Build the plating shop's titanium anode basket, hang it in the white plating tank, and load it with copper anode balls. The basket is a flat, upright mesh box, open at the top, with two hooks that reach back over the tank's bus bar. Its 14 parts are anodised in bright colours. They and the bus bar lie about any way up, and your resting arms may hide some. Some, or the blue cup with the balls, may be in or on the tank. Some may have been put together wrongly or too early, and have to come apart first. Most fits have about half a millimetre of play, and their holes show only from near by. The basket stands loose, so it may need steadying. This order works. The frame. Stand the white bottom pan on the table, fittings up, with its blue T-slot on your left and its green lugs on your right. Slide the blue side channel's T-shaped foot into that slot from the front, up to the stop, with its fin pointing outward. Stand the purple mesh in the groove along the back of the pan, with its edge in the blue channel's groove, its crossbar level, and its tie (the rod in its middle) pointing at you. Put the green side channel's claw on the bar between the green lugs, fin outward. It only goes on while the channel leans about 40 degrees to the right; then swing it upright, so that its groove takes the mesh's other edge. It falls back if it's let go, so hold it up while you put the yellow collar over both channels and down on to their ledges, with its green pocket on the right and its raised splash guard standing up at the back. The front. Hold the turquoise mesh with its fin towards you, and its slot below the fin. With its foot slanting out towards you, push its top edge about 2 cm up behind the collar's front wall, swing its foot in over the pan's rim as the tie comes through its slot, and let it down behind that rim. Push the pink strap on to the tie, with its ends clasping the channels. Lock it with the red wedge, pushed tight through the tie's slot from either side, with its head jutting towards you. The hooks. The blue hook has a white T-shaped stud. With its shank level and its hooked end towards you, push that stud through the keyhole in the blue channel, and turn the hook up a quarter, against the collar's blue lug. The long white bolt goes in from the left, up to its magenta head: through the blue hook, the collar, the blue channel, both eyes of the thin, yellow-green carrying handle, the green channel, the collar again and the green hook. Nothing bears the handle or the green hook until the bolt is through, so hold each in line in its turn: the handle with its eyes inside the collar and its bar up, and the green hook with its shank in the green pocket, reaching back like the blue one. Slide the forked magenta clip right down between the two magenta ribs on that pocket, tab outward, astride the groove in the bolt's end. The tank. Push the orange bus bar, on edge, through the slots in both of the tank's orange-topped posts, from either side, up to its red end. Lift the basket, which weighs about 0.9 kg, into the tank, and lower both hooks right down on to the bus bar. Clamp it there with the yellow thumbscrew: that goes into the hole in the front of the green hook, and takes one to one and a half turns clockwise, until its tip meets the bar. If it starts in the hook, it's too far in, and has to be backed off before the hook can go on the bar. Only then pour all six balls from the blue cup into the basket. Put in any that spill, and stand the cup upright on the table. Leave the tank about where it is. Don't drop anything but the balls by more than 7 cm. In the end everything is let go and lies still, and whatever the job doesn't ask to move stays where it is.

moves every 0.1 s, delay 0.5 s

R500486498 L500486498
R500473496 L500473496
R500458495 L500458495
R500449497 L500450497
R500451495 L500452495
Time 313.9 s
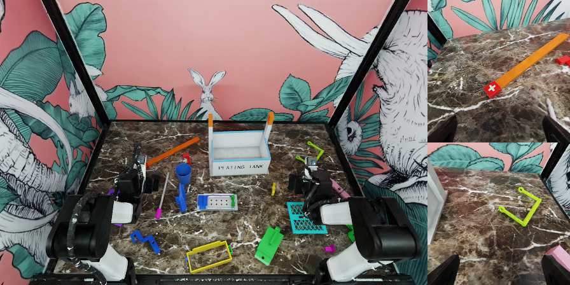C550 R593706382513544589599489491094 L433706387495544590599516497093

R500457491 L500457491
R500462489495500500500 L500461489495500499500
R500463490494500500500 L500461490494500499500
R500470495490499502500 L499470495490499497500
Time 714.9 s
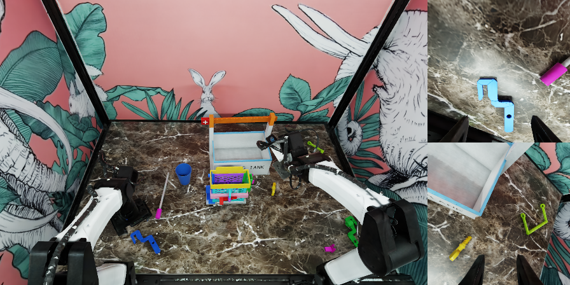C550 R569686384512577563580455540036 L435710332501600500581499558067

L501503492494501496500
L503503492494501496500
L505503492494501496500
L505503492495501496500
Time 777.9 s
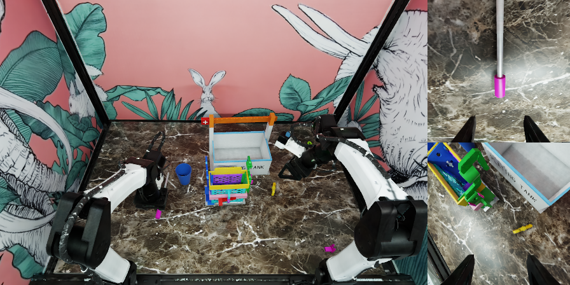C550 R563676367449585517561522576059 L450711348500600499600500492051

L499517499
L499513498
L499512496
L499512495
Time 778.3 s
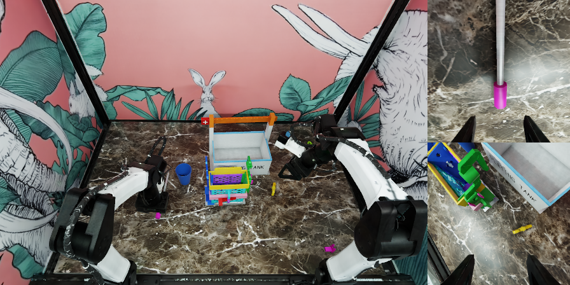C550 R563676368449584517561522576059 L449718347500600498600500492051

L498514494
L498515493
L498513494
L498509494
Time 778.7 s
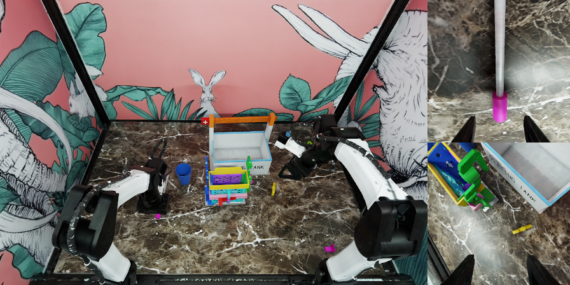C550 R563676368449584517561521576059 L450721348500600500600500492051

L498507495
L498506494
L498506493
L498506493
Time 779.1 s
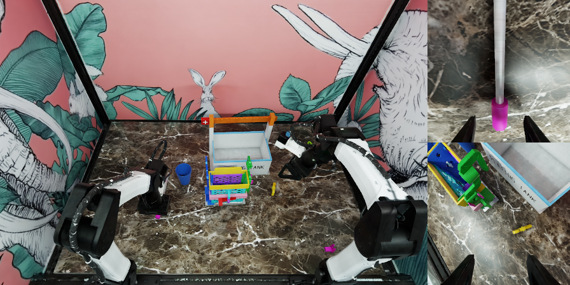C550 R563676368449584517561521576059 L450724348500600500600500492051

L498504494
L499502496
L499501498
hold
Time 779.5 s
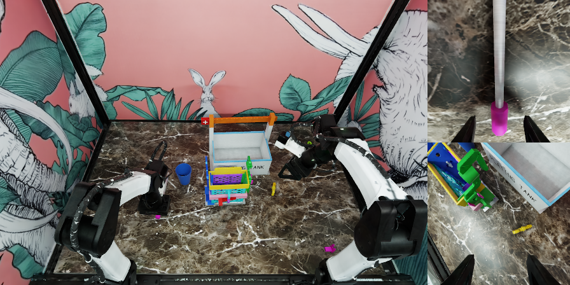C550 R563676368449584517561522576059 L450724349500600501600500492051

hold
hold
hold
L500500501
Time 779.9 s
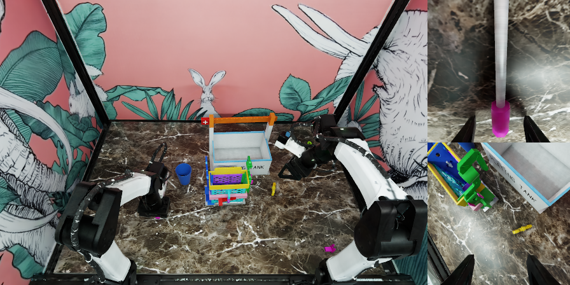C550 R563676368449584517561522576059 L449726347500600499600500492051

hold
L501500501500500500460
L500500501500500500460
L500500501500500500475
L500500501500500500490
L500500501500500500491
L500500501500500500491
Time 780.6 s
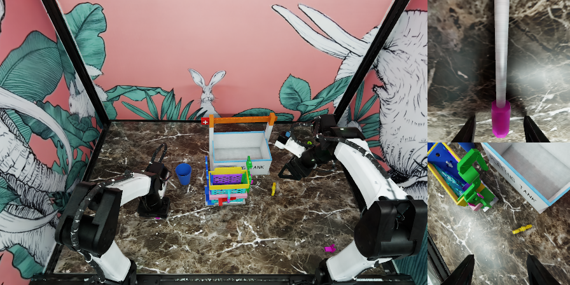C550 R563676368449584517561522576059 L449726347500600499600500492041

hold
hold
hold
hold
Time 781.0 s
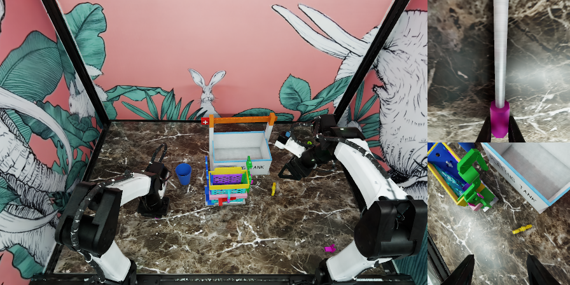C550 R563676368449584517561522576059 L449726347500600499600500492016

R510506508499507499500 L501497501
R519511516497515498500 L501494501
R528516522496521497495 L501491501
R532517526496525496495 L500488502
R532516527497526496495 L501486502
R532515528498526496500 L501484503
R532515529498527496500 L501482503
R533516529497527496500 L501480503
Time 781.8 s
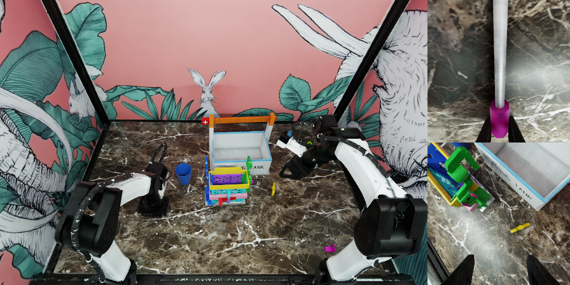C550 R565678370451585519567523571058 L449726347500600499600500492016

R533516530497527496495 L501476503
R534515530498527496495 L501473502
R535511532499527495495 L501477502
R535507533500528495500 L500484501
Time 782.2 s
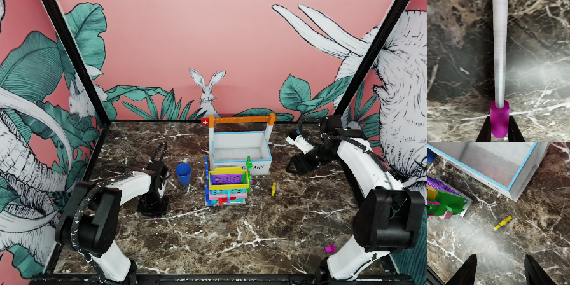C550 R575684376460588525583523551053 L449724346500600497600500492016

R536505535501528494500 L500490500
R536505535501528494500 L500492500
R537506535501528494500 L501492502
R537507534501528494500 L501492502
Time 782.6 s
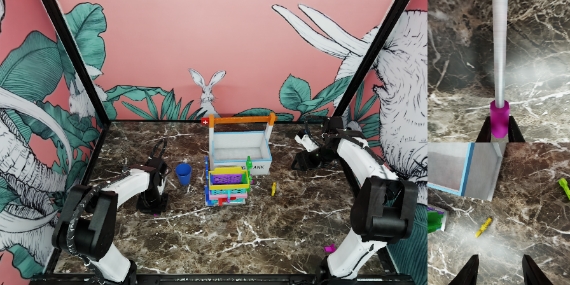C550 R584692382470591527593523527048 L449719347500600498600500492016

R538506533501528494500 L501492503
R538506533501528494500 L501494503
R538505533501528494500 L501497502
R538506533501528494500
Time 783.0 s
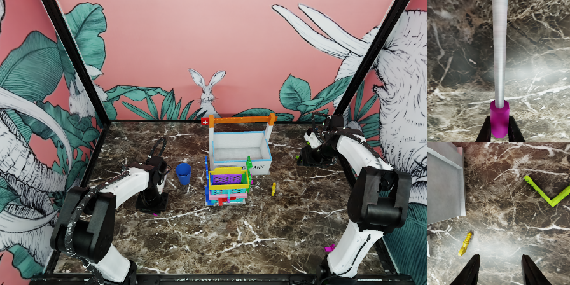C550 R593697390481594529598519501047 L449718347500600497600500492016

R528501523501521495500
R526501520501520496500
R525500517500518496500
R526500519500518496500
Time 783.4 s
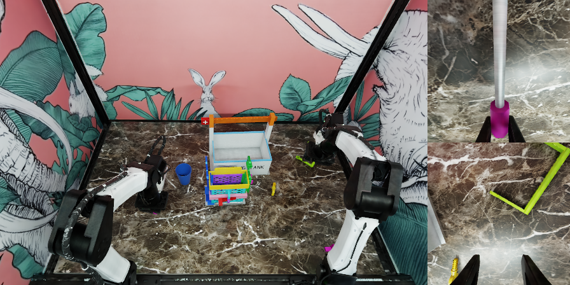C550 R602703397493596529596514476047 L449716347500600499600500492016

R521499512500514496500
R518500507499512496500
R516498506499511496500
R516497510500510496500
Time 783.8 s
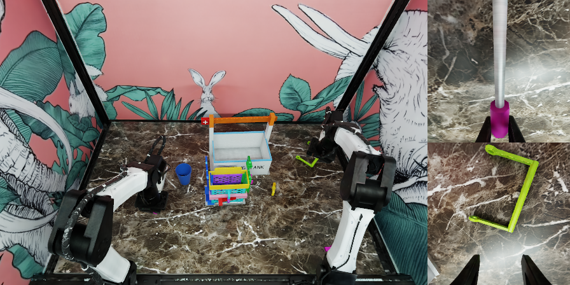C550 R609707404502596528589511457047 L449716347500600499600500492016

R516498509500510496500
R515498506500509497500
R515498506500509497500
R515497506500508497500
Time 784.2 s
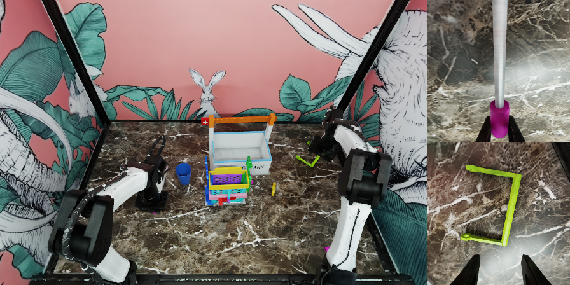C550 R613709408507596526584509446047 L449716347500600499600500492016

R514497507500507496500
R511496504500506496500
R509495502500504497500
R508494502500503497500
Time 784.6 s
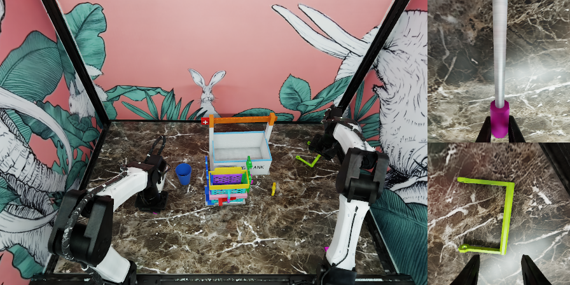C550 R615710410510597524579507440047 L449716347500600499600500492016

R508493503501502497500
R508493503501502497500
R506495502501502497500
R505497501
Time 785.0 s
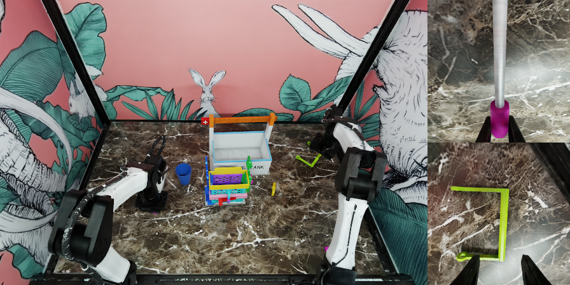C550 R617711411511597523576506436047 L449716347500600499600500492016

R503498500
hold
hold
hold
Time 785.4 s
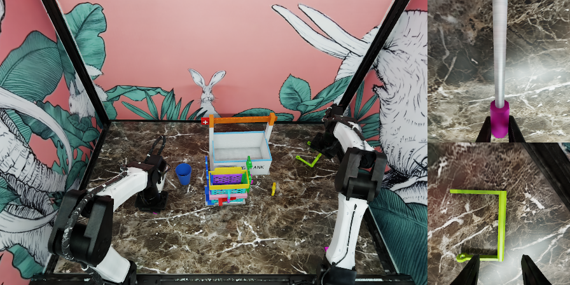C550 R618710411513596523576505435047 L449716347500600499600500492016

hold
hold
R501510503
R502518505
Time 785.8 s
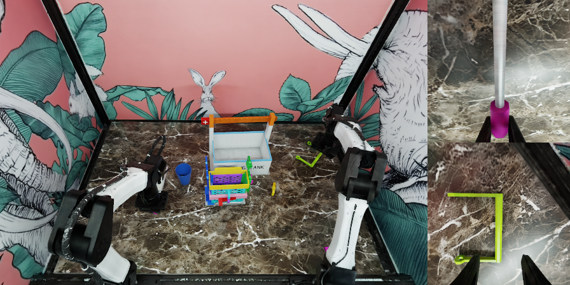C550 R619710411515596523575504434047 L449716347500600499600500492016

R503525507
R503527505
R502526504
R502522503
R501519503
R500516501
R500516500
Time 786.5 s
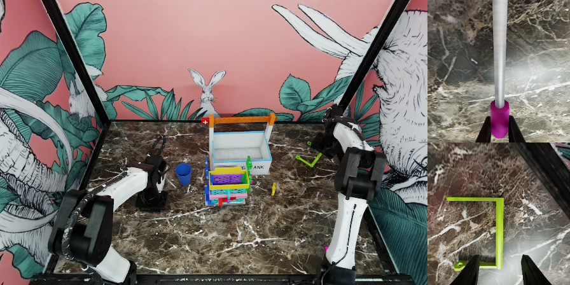C550 R620713413515596524575504434047 L449716347500600499600500492016

R500517500
R500519500
R500520500
R500518499
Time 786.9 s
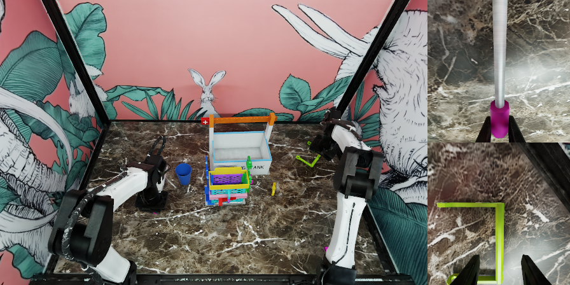C550 R621717414515596524575505434047 L449716347500600499600500492016

R500514498
R499511498
R499510498
R498510497
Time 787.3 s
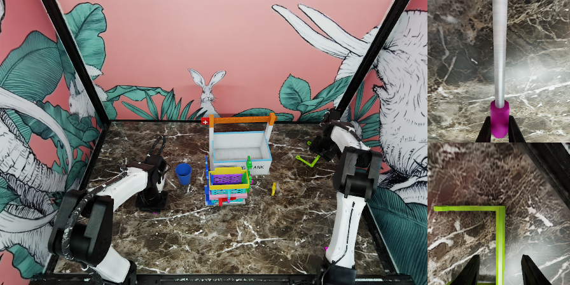C550 R621719415516596524575505433047 L449716347500600499600500492016

R498510497
R498509498
R499505499
R499503500
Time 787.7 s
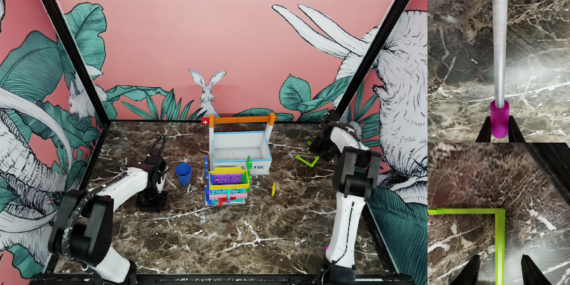C550 R621720415516596524574505433047 L449716347500600499600500492016

hold
hold
hold
hold
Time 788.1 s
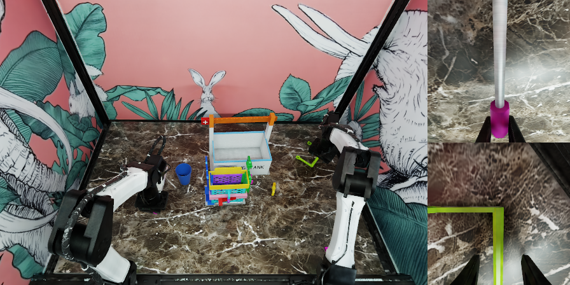C550 R621722414515596523574504433047 L449716347500600499600500492016

hold
R499500499500500500460
R499500499500500500460
R499500500501500500475
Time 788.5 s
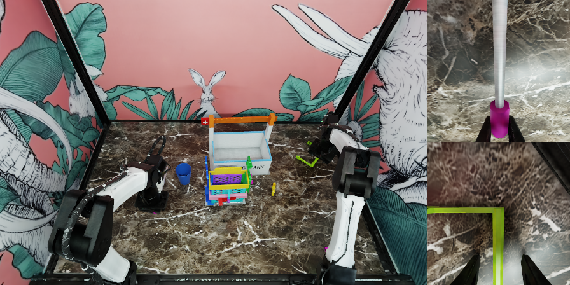C550 R621723414515596523575504434047 L449716347500600499600500492016

R500499500501500500491
R500499500501500500491
R500499500501500500491
hold
hold
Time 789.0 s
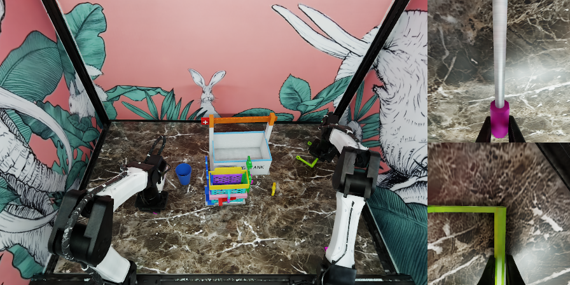C550 R621723414515596523575504434010 L449716347500600499600500492016

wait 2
R500496500 L497490511505503500490
R500493500 L495481523509507500490
R499491500 L493472533513509500490
R500488500 L491465538516510501490
R500485500 L488463537516510503490
R500483500 L486463535516511504490
R499479499 L484462533516511505490
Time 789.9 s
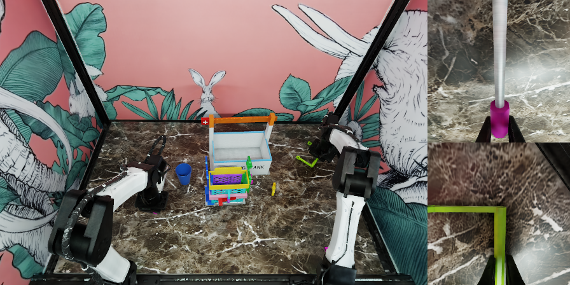C550 R621723414515596523575504434010 L450715348500600500600500491016

R498475498500500501491 L482461531516511506490
R498471498 L482459531516511507490
R491467489496498504491 L482459529518513509490
R485465481493497506491 L483460527519515510490
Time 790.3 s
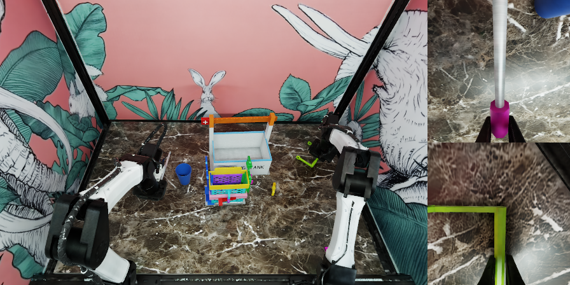C550 R621723414515596523575505434010 L449706358502599514598500482016

R478468471490495509491 L486471519519517511490
R473471464488494511491 L490478517519518512490
R476472469490495510491 L493486514516515510490
R475471466489495511491 L494494510514515511490
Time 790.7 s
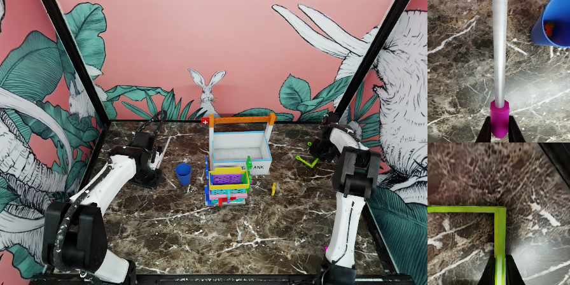C550 R620722413513597521575504434010 L445696367501596527596507472016

R472472462488495512491 L495496510514516511490
R476473468491496510491 L496495510513513510490
R474470466490495511491 L496493511515513510490
R470468463489494512491 L497492512517514511490
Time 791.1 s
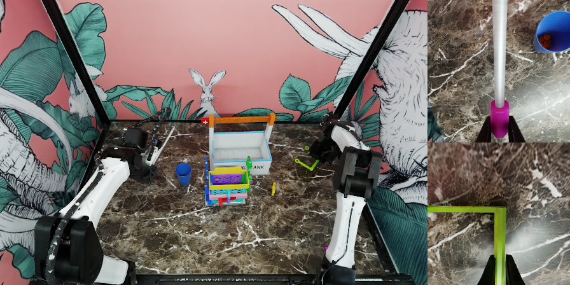C550 R616720406504599510577503436010 L442688370499591540589519458016

R472470466490495510491 L498493511515512510490
R468465474496489508491 L499491511516514511490
R465460483501483505491 L499490512518516513490
R465457493508478503491 L499492509519517515490
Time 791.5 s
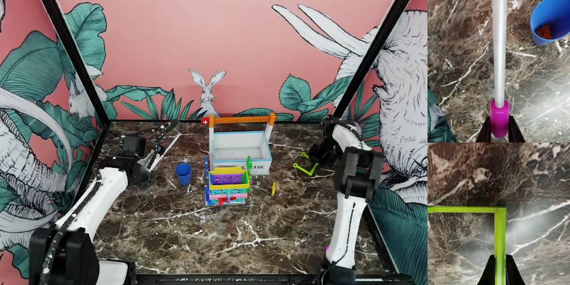C550 R611717397494600498579503438010 L441690369498588547580529447016

R467456501512476500491 L499491508520518517490
R471459504514476499491 L499489510520517516490
R474461507515477497491 L499488511520516516490
R475463508515477496491 L499487511520514515490
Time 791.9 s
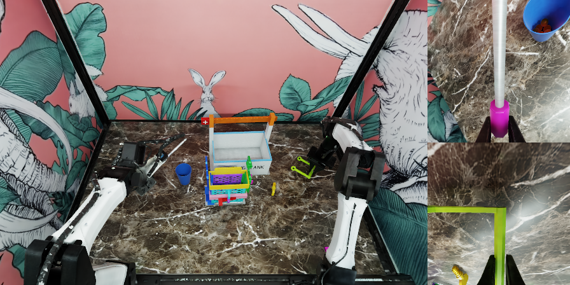C550 R604714391486599490582506443010 L441691368498584554569541440016

R476462508516477495491 L499487511519513515490
R476461508517476495491 L499487510518511514490
R476460507518477495491 L499486510518510513490
R476458508518477494491 L499486509518509513490
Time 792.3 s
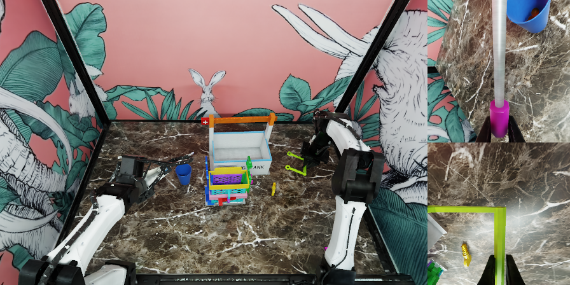C550 R595705392487599497592511464010 L441693366498577564550556434016

R475458508519477494491 L498486508518509512490
R474457507519477493491 L499485508517509512490
R474457506519477493491 L499485508517508512490
R475455505520477493491 L499485507517507512490
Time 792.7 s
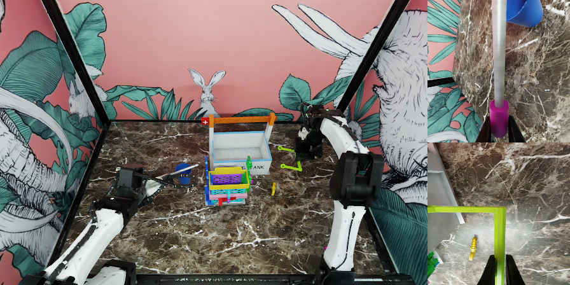C550 R587698395489599508598512487010 L441694364498570572532568434016

R475454505520478493491 L499486506517507513490
R475453503521478493491 L499484507515505509490
R473452503521478493491 L498483510513502505490
R473451501522478493491 L499481511511500502490
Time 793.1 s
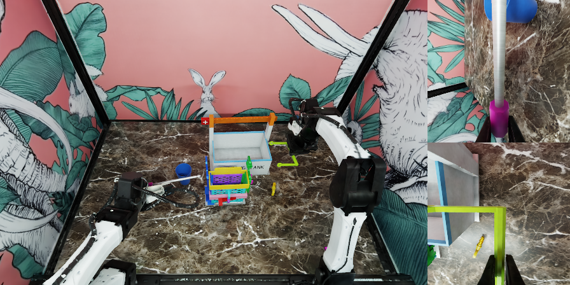C550 R579689397490597521599508512010 L441695363498563578517577438016

R473450501522479493491 L499484510510499500490
R473449499523479493491 L499486509508499500490
R473448499523480493491 L499486509508499500490
R473447496524480493491 L499487508507499499490
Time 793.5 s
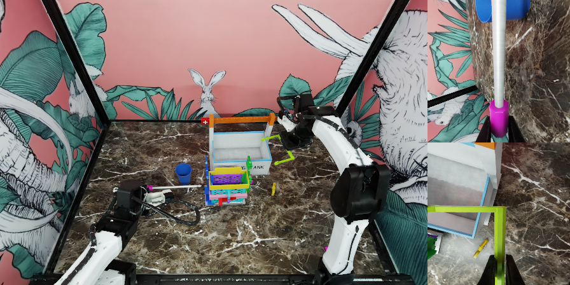C550 R571680398490594533594498534010 L441696362498557582503582443016

R473446495524481493491 L499490506506499499490
R474445493524481493491 L500493504504499499490
R474443493525481494491 L499496502
R475442491526482494491 L499498501
